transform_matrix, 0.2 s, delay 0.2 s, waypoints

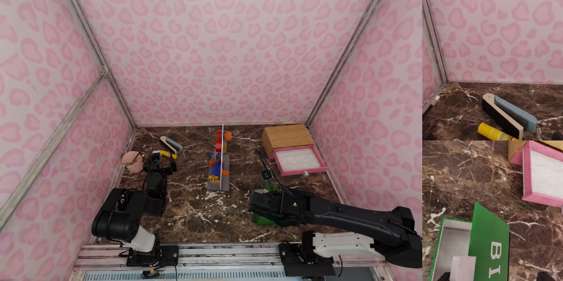R 173 -174 200, 68 -19 -71, 13 -92 37, 65. L 375 301 172, 99 15 0, 15 -99 -5, 91. Camera -114 59 873, 64 1 -77, -1 -100 -2
right matrix: 0.718 0.134 0.683 0.173 0.348 -0.919 -0.186 -0.174 0.603 0.371 -0.707 0.200; gripper: 0.065
left matrix: 0.006 0.147 0.989 0.375 -0.049 -0.988 0.147 0.301 0.999 -0.050 0.001 0.172; gripper: 0.091

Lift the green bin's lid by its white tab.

right matrix: 0.733 0.123 0.669 0.173 0.238 -0.968 -0.083 -0.230 0.637 0.220 -0.739 0.216; gripper: 0.066
